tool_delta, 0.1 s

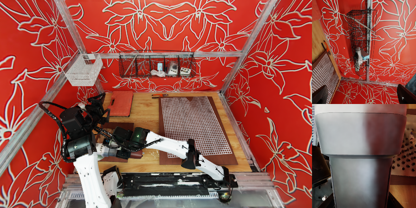R -208 712 257, -53 85 2, 6 1 100, 55. L -250 462 400, 25 15 96, 3 -99 15, 94. Camera 872, -1 76 65, 100 1 0

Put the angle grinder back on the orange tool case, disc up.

R502500499500501500459 L500500500500500500501
